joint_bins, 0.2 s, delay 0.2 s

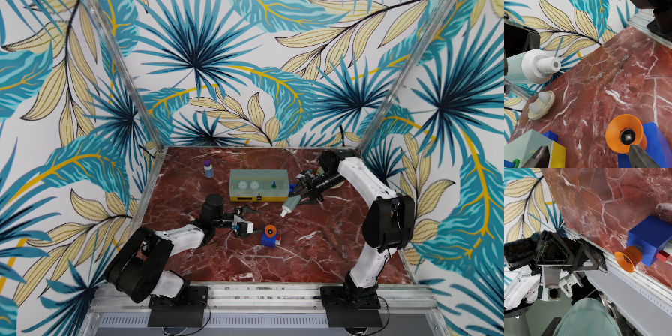R joints 10 105 92 -87 -58 13, 287 -110 214, -26 82 -51, -30 -57 -76, 40. L joints -28 83 26 37 58 54, 222 22 156, 4 -98 -18, -80 7 -59, 61. Camera -106 55 889, 62 -1 -78, 0 -100 1

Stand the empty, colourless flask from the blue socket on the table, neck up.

131 128 112 142 120 156 93 122 141 123 166 117 135 164
